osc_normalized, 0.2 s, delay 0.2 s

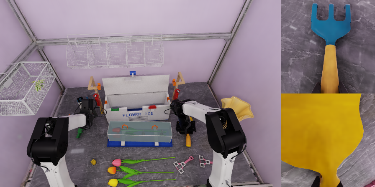R 305 -279 23, -15 -33 -93, -23 -90 36, 19. L 481 331 31, 63 32 -71, 46 -89 1, 23. Camera -62 11 809, 67 -3 -74, -5 -100 -1

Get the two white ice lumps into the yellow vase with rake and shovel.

[-0.001, 0.002, -0.002, 0.000, 0.000, 0.000, 1.00, 0.016, 0.005, -0.043, 0.000, -0.016, 0.002, 1.00]
